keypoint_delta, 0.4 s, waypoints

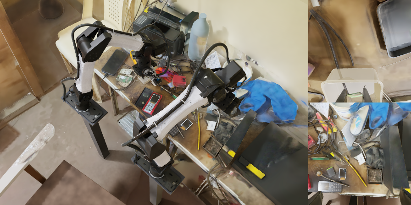R 242 903 536, 31 88 36, 74 1 -67, 92. L -36 1184 827, 0 100 1, -78 0 -63, 16. Camera 1211, 1 87 50, 100 -1 0

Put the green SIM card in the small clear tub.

R500500500 L498501501506500505498499498
